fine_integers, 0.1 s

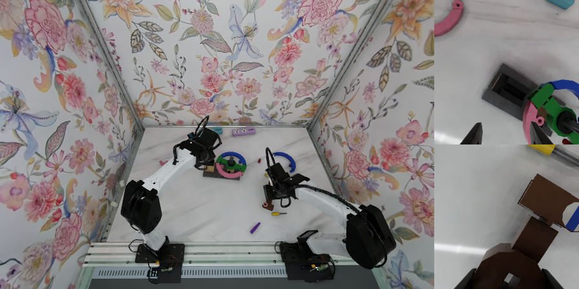R 241 -201 63, 30 2 -95, 10 -99 1, 54. L 374 128 181, 52 0 -85, 41 -88 25, 41. Camera -128 70 892, 63 -1 -77, -1 -100 0
24113,-20078,6283,-30961,-1637,-4732,5386,37383,12799,18083,28095,7180,7854,4092

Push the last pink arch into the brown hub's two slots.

24182,-16726,7005,-30908,-804,-5400,1305,37262,14909,19811,27356,8578,7074,4012
